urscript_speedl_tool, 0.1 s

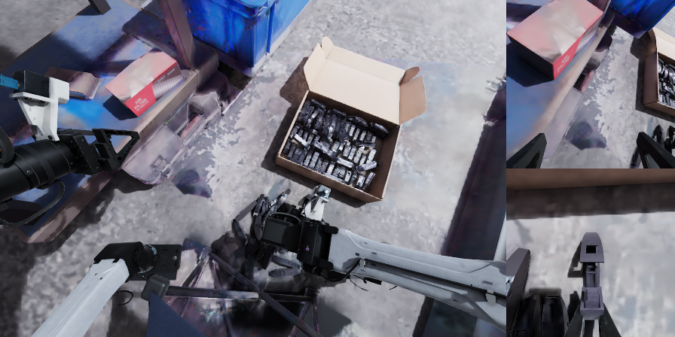R 153 582 30, 19 91 37, 89 0 -46, 15. L -265 328 165, 31 66 68, 95 -29 -16, 87. Camera 610, 0 96 29, 100 0 0

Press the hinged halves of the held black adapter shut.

speedl(in_tool([0.000, 0.000, 0.000, 0.00, 0.00, 0.00]), a=5) # right
rq_move(255) # right
speedl(in_tool([-0.041, 0.084, 0.049, -0.38, -0.25, -0.16]), a=5) # left
rq_move(23) # left
